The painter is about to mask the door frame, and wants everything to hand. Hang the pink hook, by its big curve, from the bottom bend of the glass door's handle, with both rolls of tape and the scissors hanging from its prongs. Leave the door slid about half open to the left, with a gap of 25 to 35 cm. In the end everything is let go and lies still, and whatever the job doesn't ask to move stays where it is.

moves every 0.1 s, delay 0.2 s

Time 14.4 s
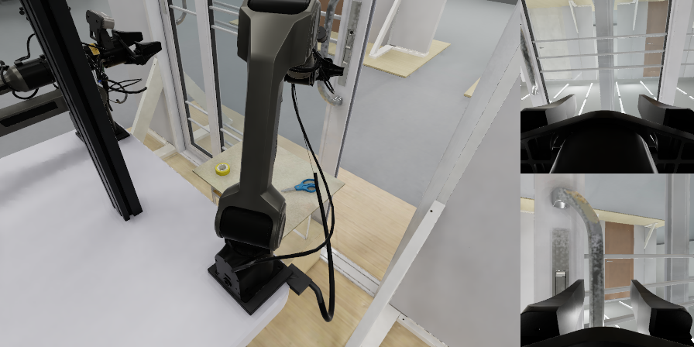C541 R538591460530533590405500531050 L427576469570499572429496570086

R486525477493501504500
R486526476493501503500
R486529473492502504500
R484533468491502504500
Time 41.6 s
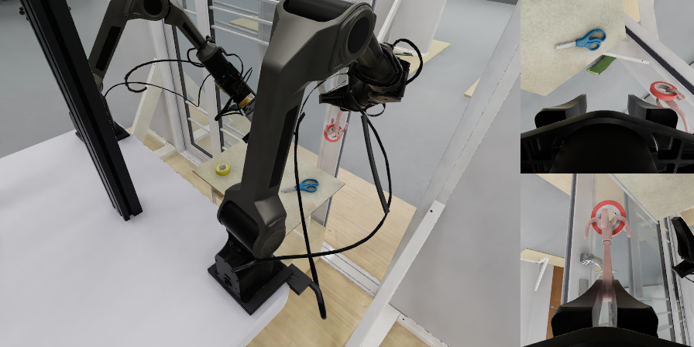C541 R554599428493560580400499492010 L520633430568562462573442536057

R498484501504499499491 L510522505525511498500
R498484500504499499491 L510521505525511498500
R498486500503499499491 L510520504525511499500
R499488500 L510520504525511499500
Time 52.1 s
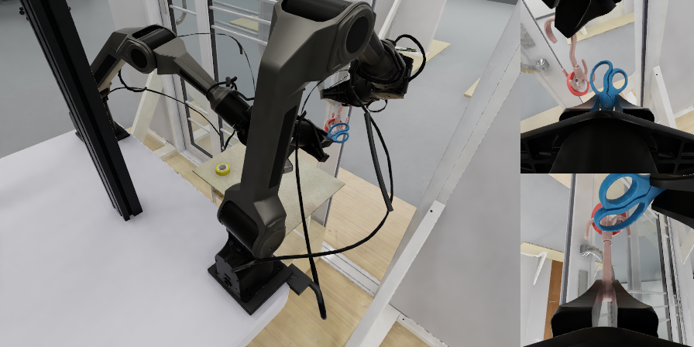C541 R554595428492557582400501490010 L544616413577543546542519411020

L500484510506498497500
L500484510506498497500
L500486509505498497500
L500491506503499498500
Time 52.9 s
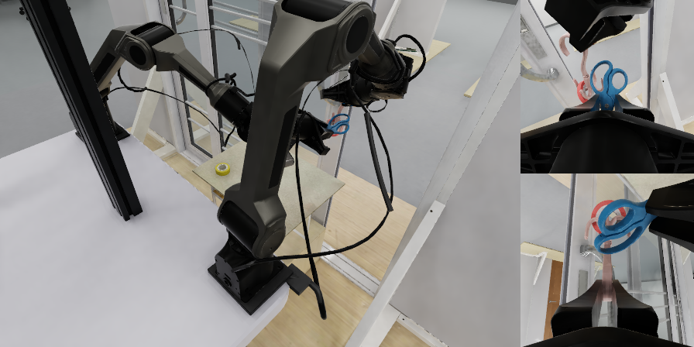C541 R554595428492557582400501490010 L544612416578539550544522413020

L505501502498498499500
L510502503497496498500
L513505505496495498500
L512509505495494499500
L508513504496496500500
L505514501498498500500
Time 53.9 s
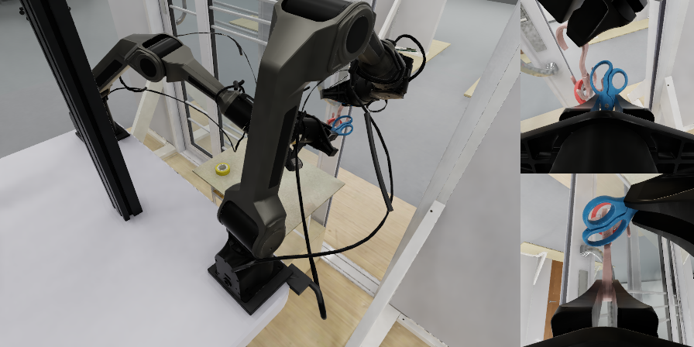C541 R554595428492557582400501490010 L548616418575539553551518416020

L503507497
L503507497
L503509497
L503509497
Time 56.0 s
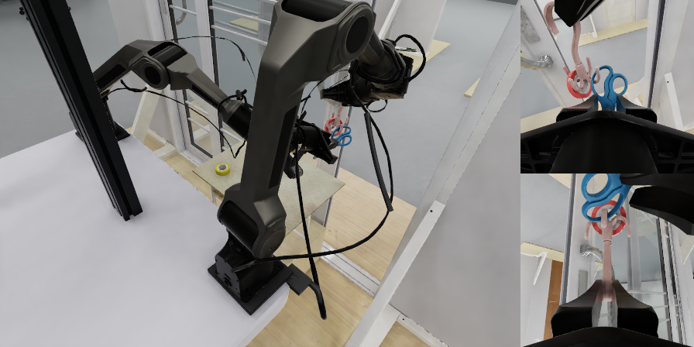C541 R554595428492557582400501490010 L548620418575539553551517415028

hold
hold
hold
hold
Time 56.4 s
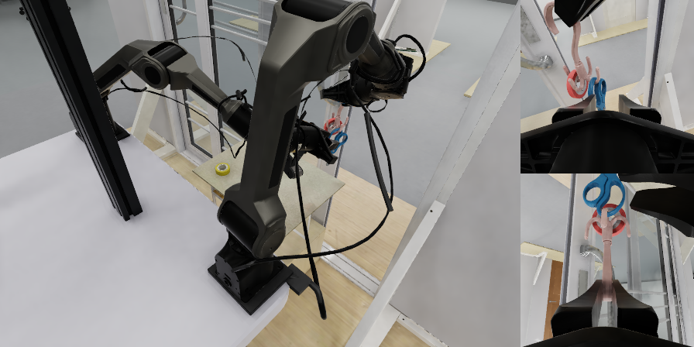C541 R554595428492557582401501490010 L548620418575539553551517415031

hold
hold
hold
hold
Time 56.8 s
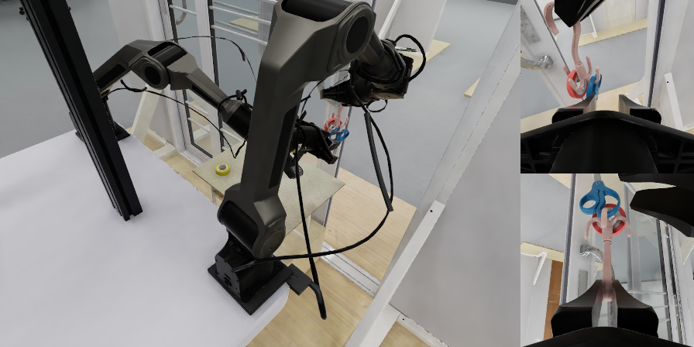C541 R554595428492557582401501490010 L548620418575539553551517415031

L491496493
L482492487
L476498491495500503500
L473505495491501504500
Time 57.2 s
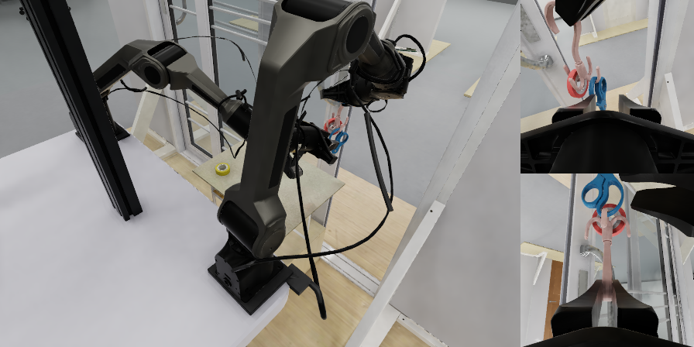C541 R554595428492557582401501490010 L548620417575539553551517415031

L477519506485501506500
L480533514480500508500
L487529515484500507500
L484530517483498508507
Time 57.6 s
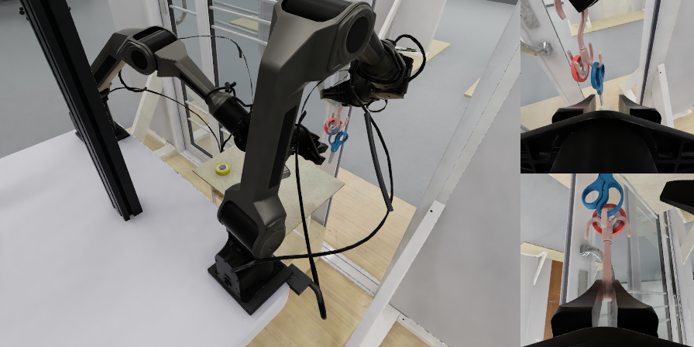C541 R554595428492557582401501490010 L540622415575547546548510413031

L480532516480498509507
L474535515476497510506
L470537515475495511500
L466535511474494511500
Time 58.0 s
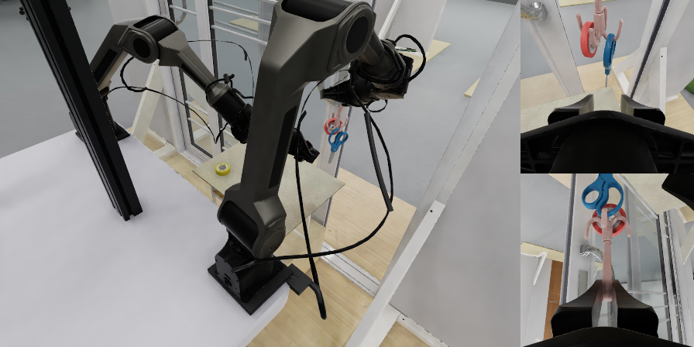C541 R554595428492557582401501490010 L535632421570563534547495412038

L464533508473493511500
L462531504473492510506
L461529502472491510506
L460527499472491511505
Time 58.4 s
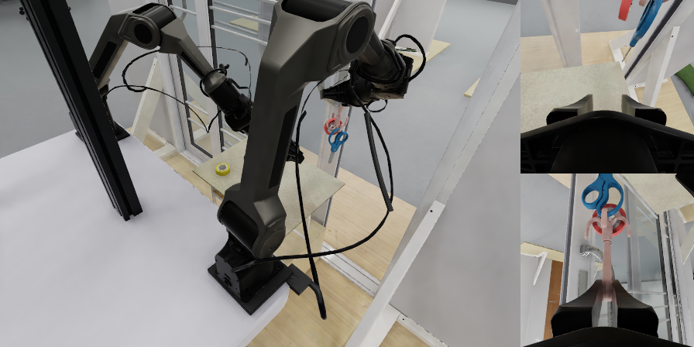C541 R554595428492557582401501490010 L525641425561577520553479418042

L460525497472491511500
L460522496472489511500
L459521494472488511500
L460519493471486510506
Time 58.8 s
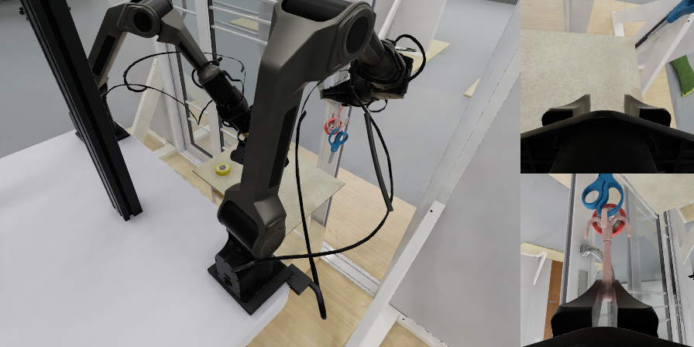C541 R554595428492557582401501490010 L515646426554584507560467427046

L461518491471486510506
L462515491471485510505
L463514489470484510500
L464512488470484510500
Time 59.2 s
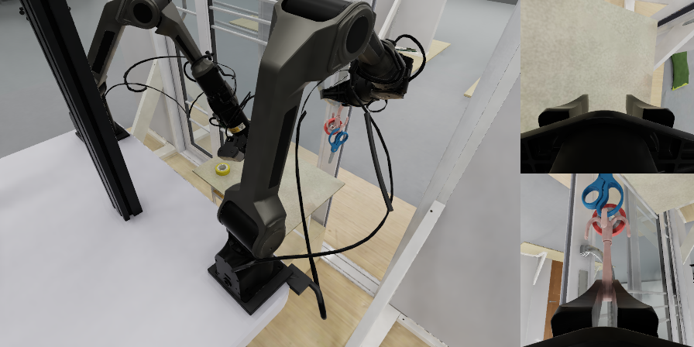C541 R554595428492557582401501490010 L503650428545589491573458446053

L465511488470484510500
L467509487470483510505
L469507487470483509505
L471506488471482509500
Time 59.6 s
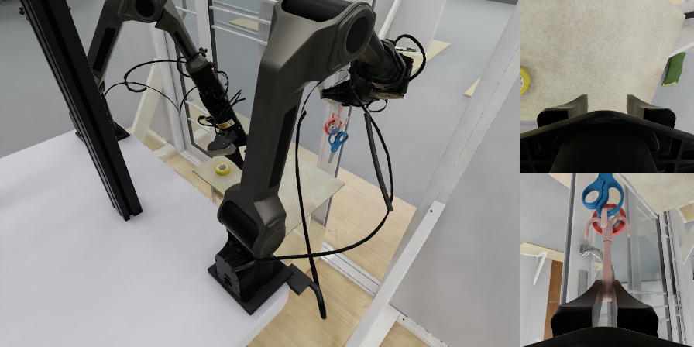C541 R554595428492557582401501490010 L493652428540589477583455467056

L473504488471481508500
L476504490470480508500
L479503491470479508500
L482504493470478508500
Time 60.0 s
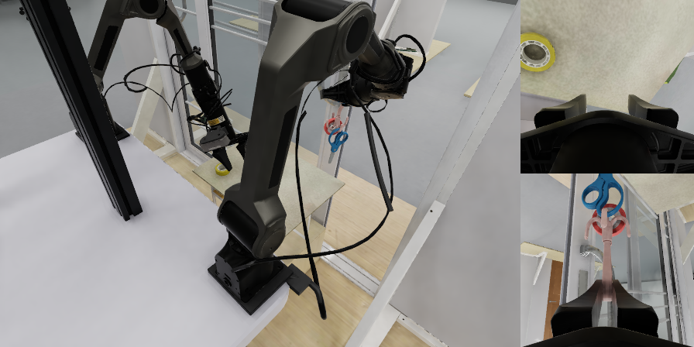C541 R554595428492557582401501490010 L485653430538586466589457490058

L482507494470478508500
L483509496470477507505
L485509498470477506505
L487509501471476506500
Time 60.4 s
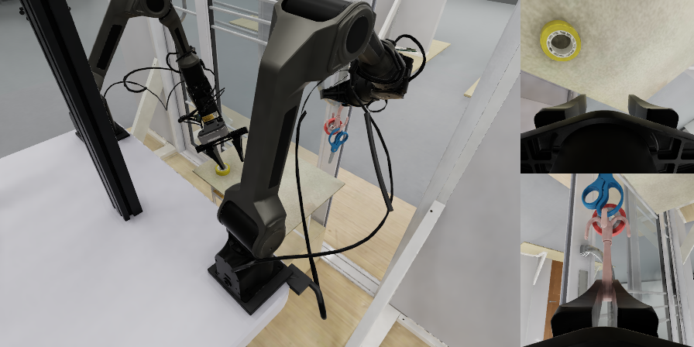C541 R554595428492557582401501490010 L480654433540581457592463515060

L490509503471475505500
L491508504471474504500
L492506504471474503500
L496502498476480501500
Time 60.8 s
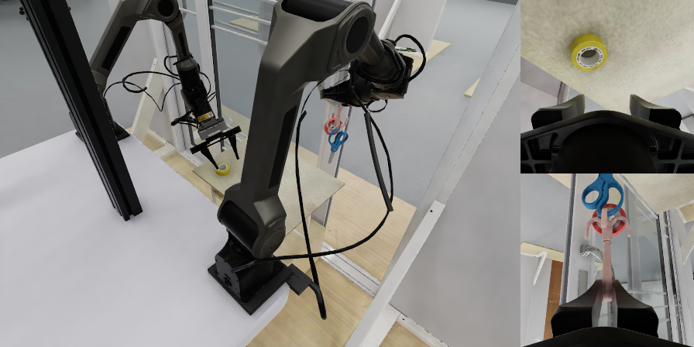C541 R554595428492557582401501490010 L476658439544576452588474540062

L497500496478481500500
L498499496478481499500
L498499496478481498500
L499498494481484498500
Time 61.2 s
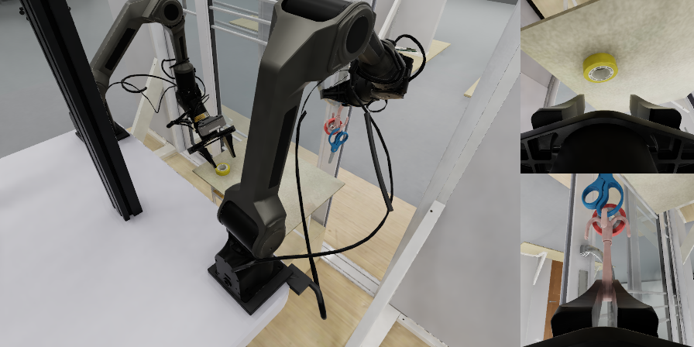C541 R554595428492557582401501490010 L474661444550571450581483556062

L500497493482486497505
L500496492482486497505
L500496493481485497500
L501496494481485497500
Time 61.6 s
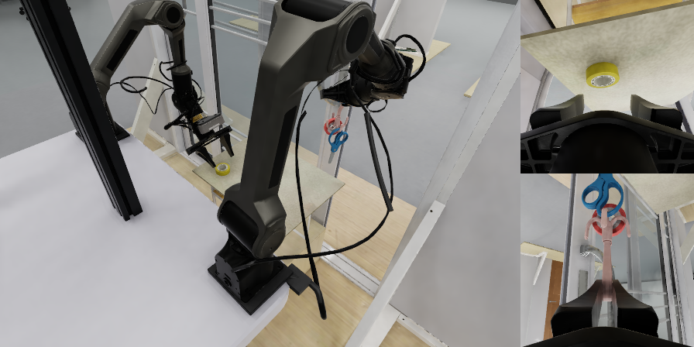C541 R554595428492557582401501490010 L473662446553568450576487564065

L501495494482485497500
L502494493483487496500
L504494491486489496500
L504493489487491496500
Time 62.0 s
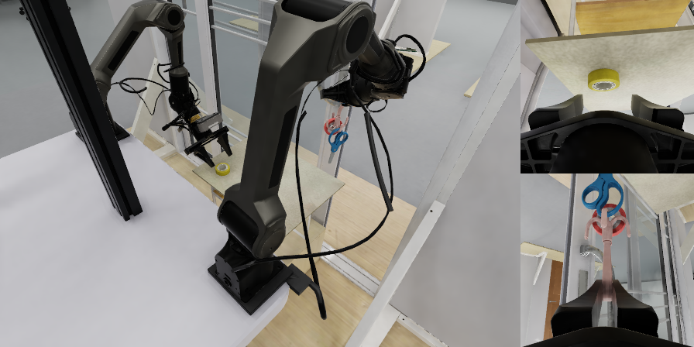C541 R554595428492557582401501490010 L471663448557566450571493570067

L505493488488492495500
L505493488488492495500
L505493488488492495500
L505493488488492495500
L505492489490494495500
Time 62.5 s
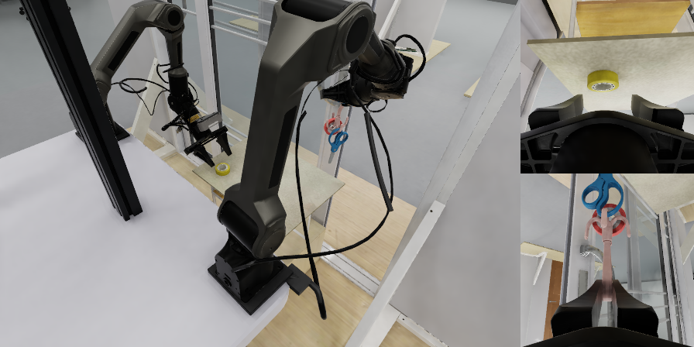C541 R554595428492557582401501490010 L471663448558564450568495573067

L506490492493496495500
L506490495495498495500
L505492497497499496500
L503495497498500497500
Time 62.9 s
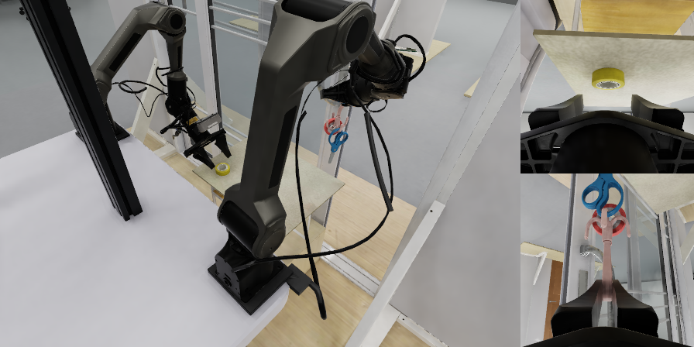C541 R554595428492557582401501490010 L471663446562560449564499577067

L501498498
hold
hold
hold
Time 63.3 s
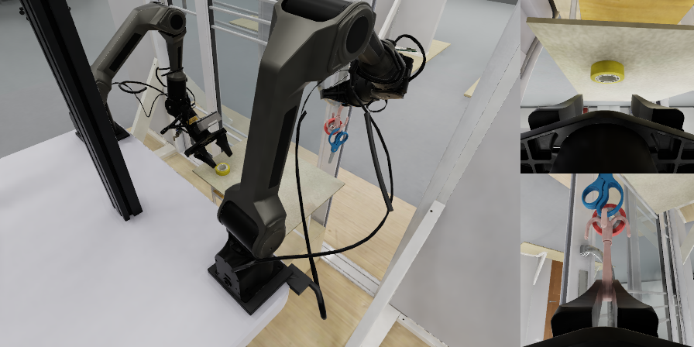C541 R554595428492557582401501490010 L472661445564557448564499577067

L500507501
L501513501
L502513502
L504512504
L505510504
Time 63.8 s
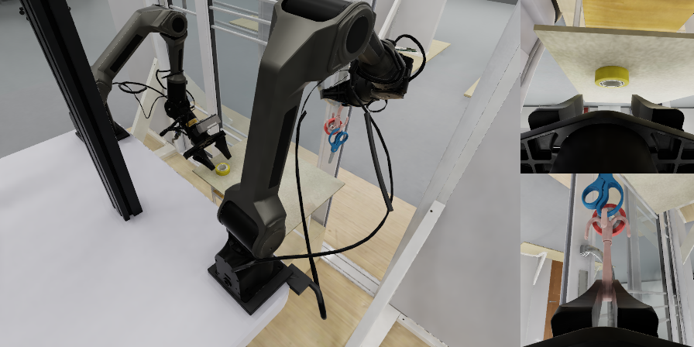C541 R554595428492557582401501490010 L471664444563557448564501577067

L505509504
L504509504
L504509504
L504509503
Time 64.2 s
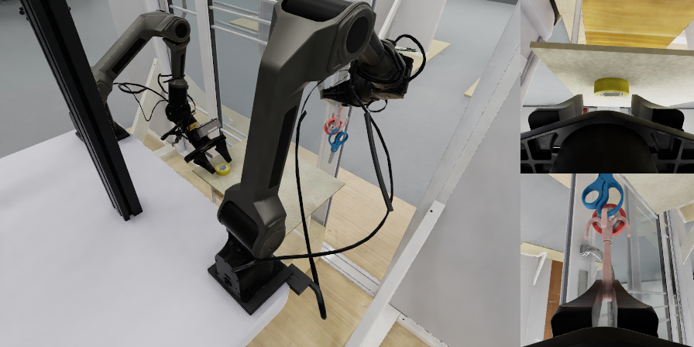C541 R554595428492557582401501490010 L471667445563557448563501577067

L504507504
L505504504
L505501504
L504500503
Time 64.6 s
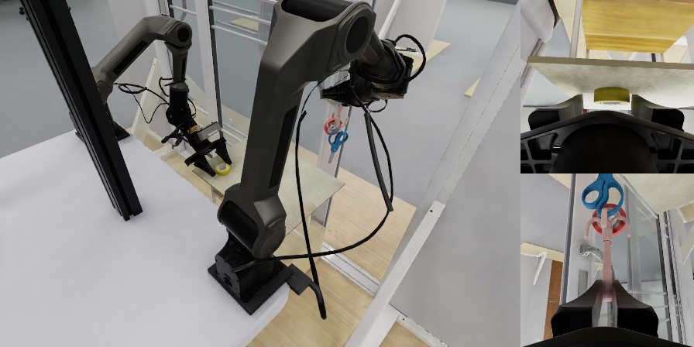C541 R554595428492557582401501490010 L471670445563557448563501577067

L504500503
L504500503
L503500502
L502500501
hold
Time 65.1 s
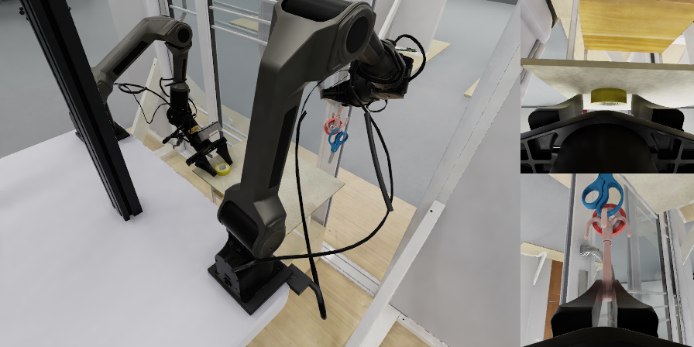C541 R554595428492557582401501490010 L472670445564557448563499577067

hold
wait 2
L500500500500500500492
L500500500500500500492
L500500500500500500485
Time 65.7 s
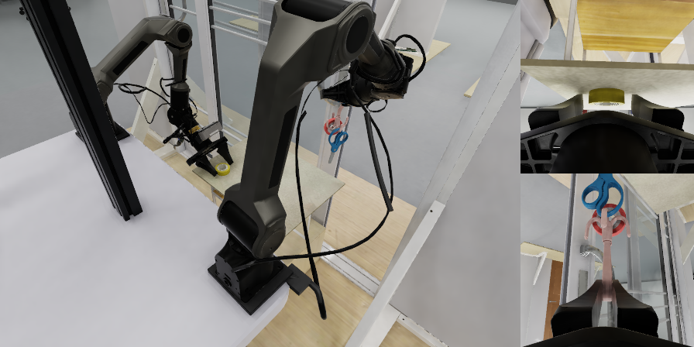C541 R554595428492557582401501490010 L473670446564557449563499577065

L500500500500500500485
L500500500500500500485
L500500500500500500485
L500500500500500500485
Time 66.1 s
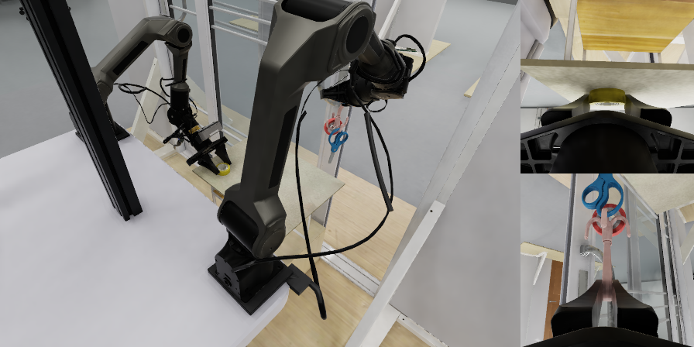C541 R554595428492557582401501490010 L473670446564557449563499577047

L500500500500500500492
L500500500500500500492
L500488500500500500492
L501476501
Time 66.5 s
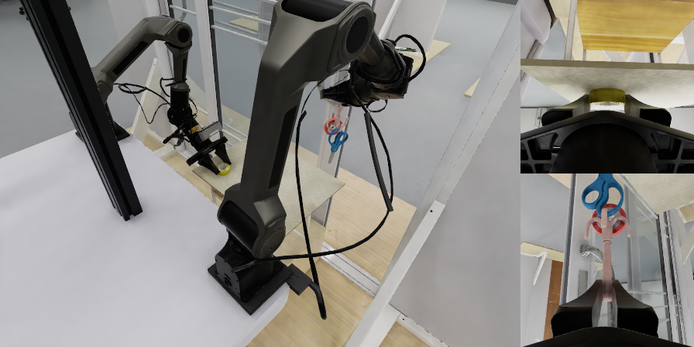C541 R554595428492557582401501490010 L473670446564557449563499577047

L512463509505499497490
L522456517509498495490
L531452522513497493490
L537450525514496492490
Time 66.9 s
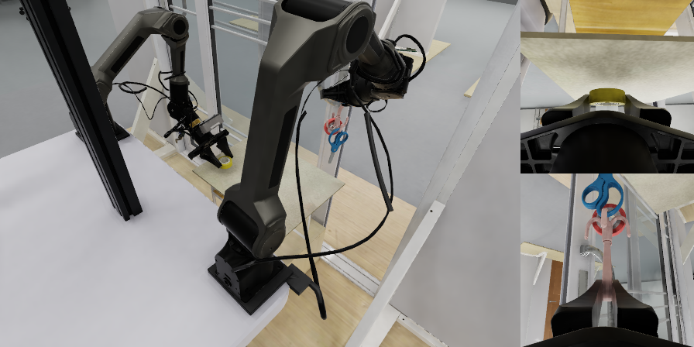C541 R554595428492557582401501490010 L476661449567557452563492577047

L537447523513494491490
L538444523513493490490
L540440522512492489490
L541437521511491489490
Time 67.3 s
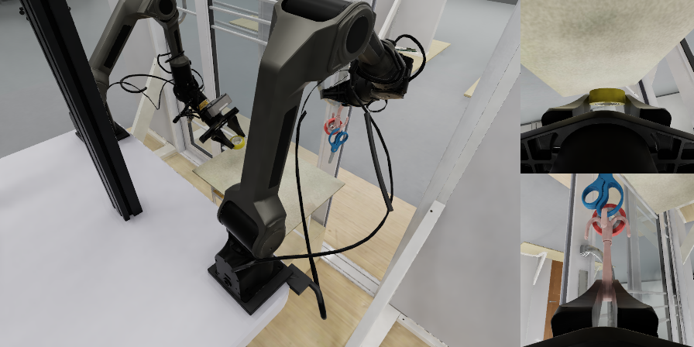C541 R554595428492557582401501490010 L486647455572557460560477576047

L544436517509489489490
L545435514507488489490
L549436509503486489490
L552437505500484489490
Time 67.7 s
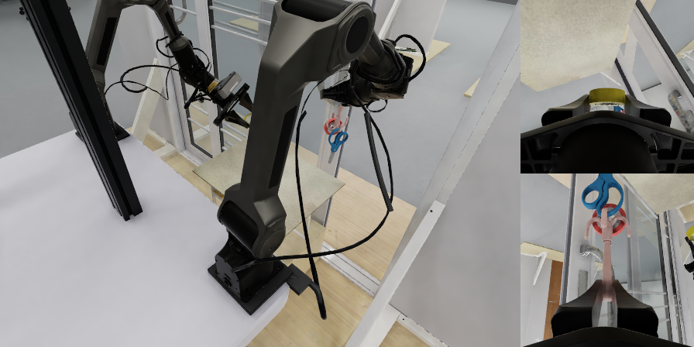C541 R554595428492557582401501490010 L498630459580553471553460575047

L550446499495483492490
L546455495492484494490
L542460494490484495490
L530468498493487495490
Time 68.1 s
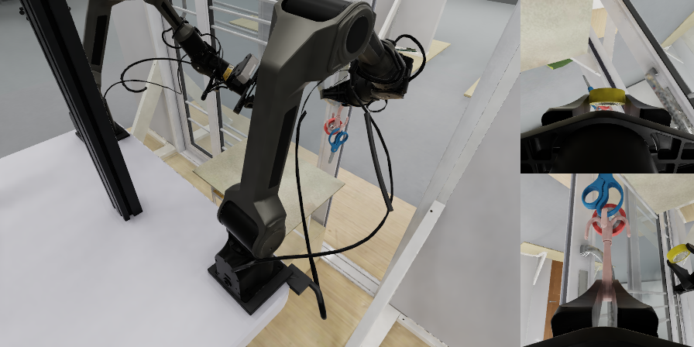C541 R554595428492557582401501490010 L514615457587547482541456580047

L529472493491487496490
L531475487488487497490
L536475480485487498490
L535477475483487499490
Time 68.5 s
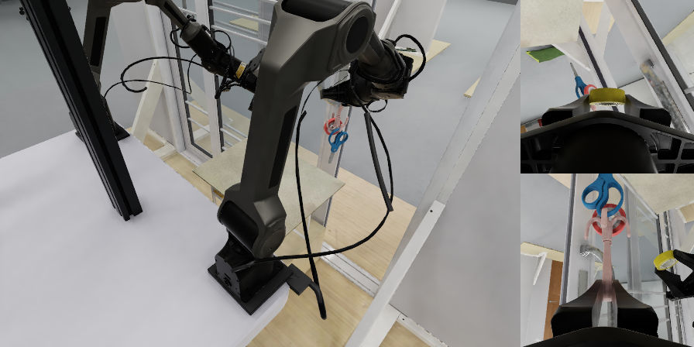C541 R554595428492557582401501490010 L523611453589545487532461586047

L532479472483487500490
L528480472483488500490
L521480481487491499490
L516479484489492498490
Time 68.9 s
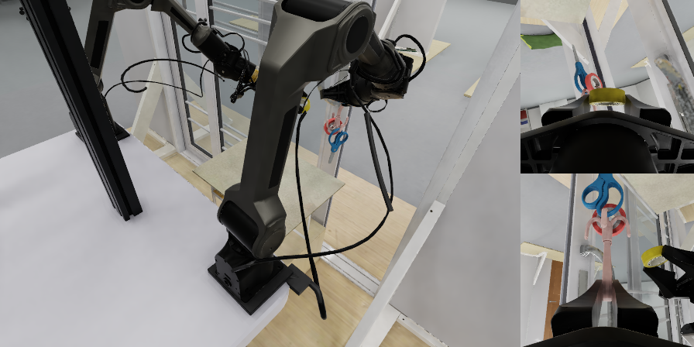C541 R554595428492557582401501490010 L533610442588546490524475594047

L514478485490493498490
L513477486490493498490
L512477486491494498490
L510477488492495497490
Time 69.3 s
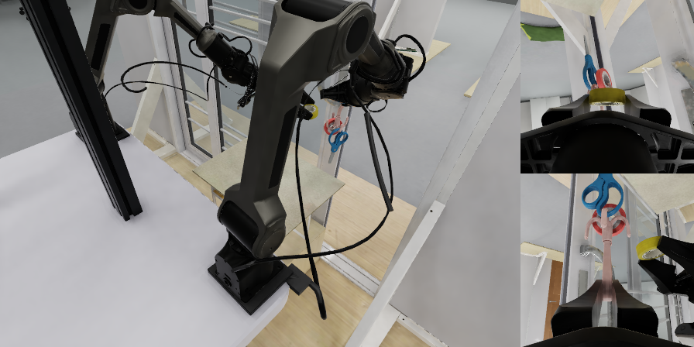C541 R554595428492557582401501490010 L536611436588547490519484597047

L509477492493495497490
L509476493493496497490
L509475493494496497490
L508475492494496496490
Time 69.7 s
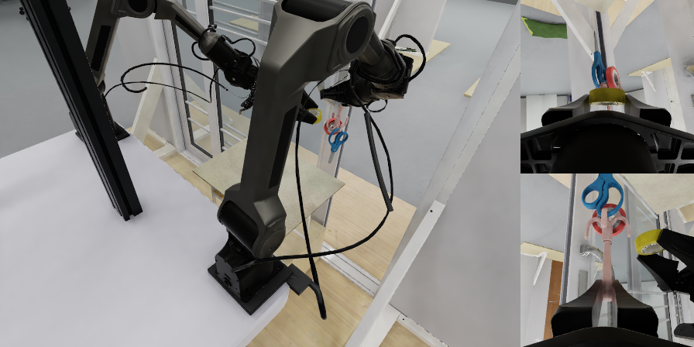C541 R554595428492557582401501490010 L538611433587548490517489598047

L508476492495497496490
L507476495496497496490
L506475498497497496490
L506475500497497496490
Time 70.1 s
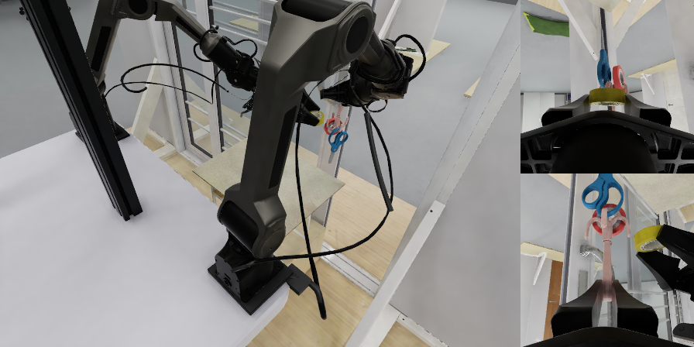C541 R554595428492557582401501490010 L539611430587549490516492598047

L506474500497498496490
L506474500498498495490
L505474500498498495490
L504477500499498496490
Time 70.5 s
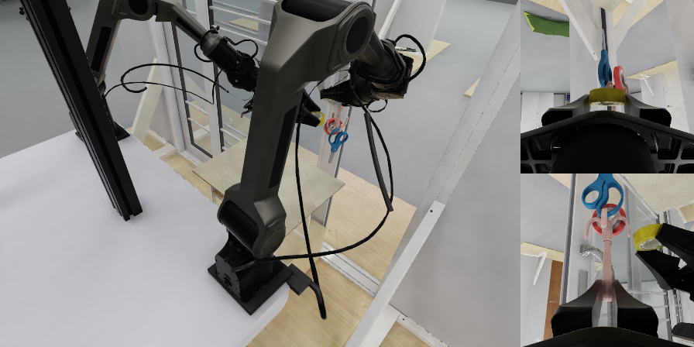C541 R554595428492557582401501490010 L539611430587549490515494599047

L503481499499499497490
L502488499
L500495500
hold
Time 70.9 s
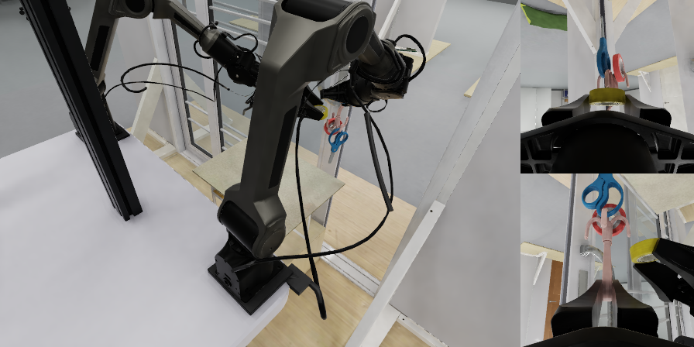C541 R554595428492557582401501490010 L541606430589546491513494599047

hold
hold
L505502499
L510503498
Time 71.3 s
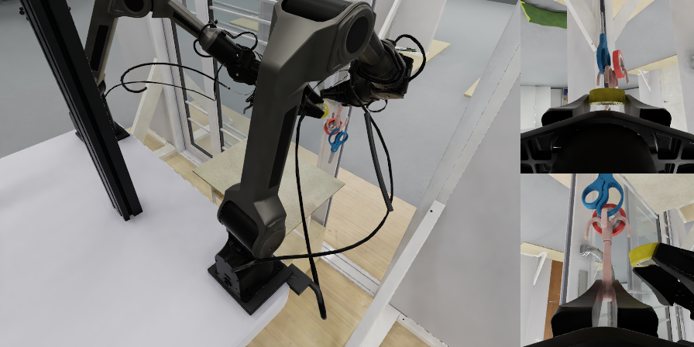C541 R554595428492557582401501490010 L541605430589545491513495599047

L514505498
L515510497
L511515498
L507517498
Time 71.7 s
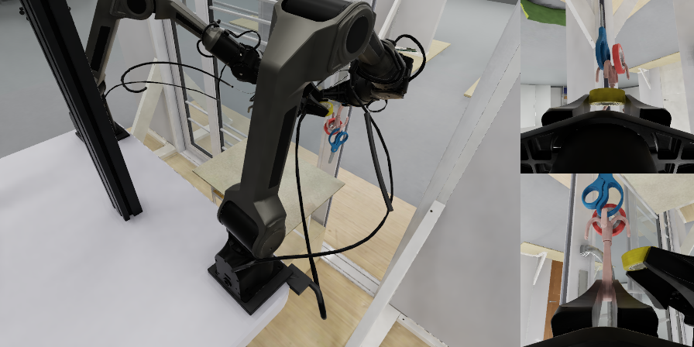C541 R554595428492557582401501490010 L544604430589544491513494599047

L503517499
L502516499
L502513498500501497490
L502511497500501494490
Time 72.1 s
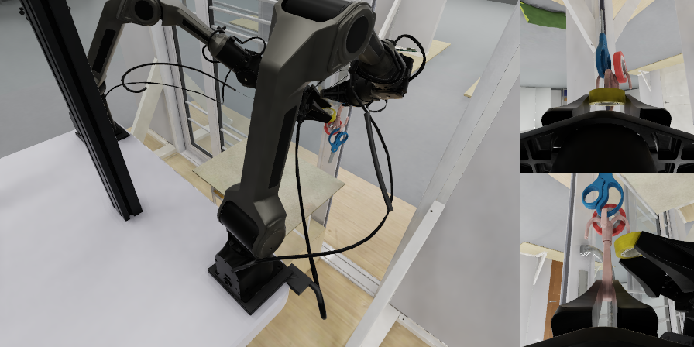C541 R554595428492557582401501490010 L546609430588546491513494599047

L501510497500501494490
L499511499502500493490
L498512501502499492490
L498510502502499492490
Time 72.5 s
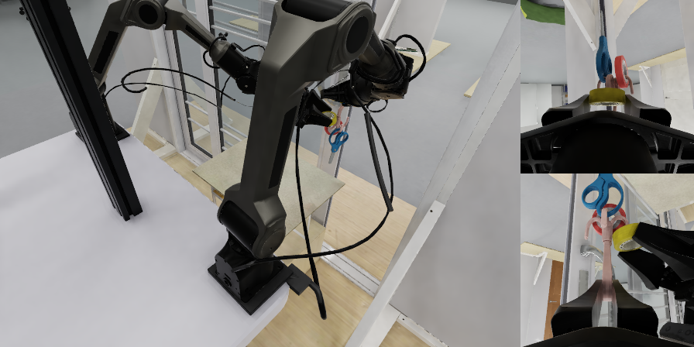C541 R554595428492557582400501490010 L546611429591541491513493599047

L499508502502499495490
L499505501501499497490
L499503500
L499503499
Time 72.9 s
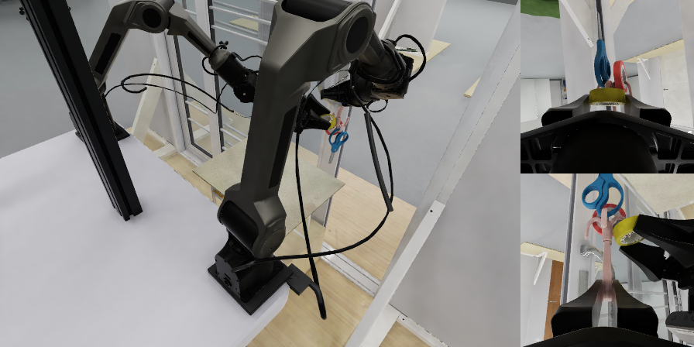C541 R554595428492557582400501490010 L546613430593536492512490599047

L499504500
L499504500
L499503500
hold
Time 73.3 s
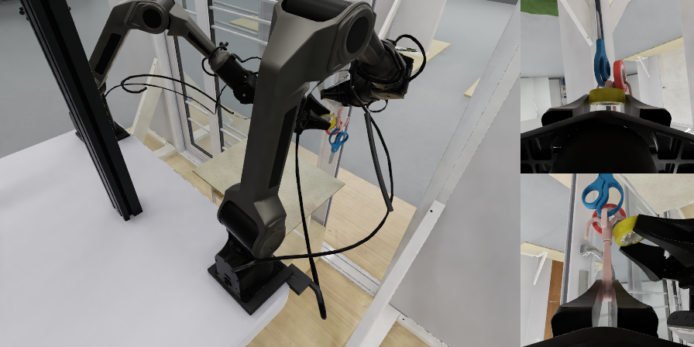C541 R554595428492557582400501490010 L546613429593535492512490599047

hold
hold
L500500500500500500514
L500500500500500500513
